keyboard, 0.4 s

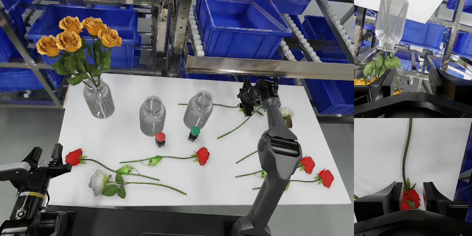R 387 763 518, 0 93 35, -4 -35 93, 29. L -299 635 208, -8 24 97, -97 22 -13, 48. Camera 845, 11 88 47, 99 -13 0

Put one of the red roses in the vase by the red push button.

-
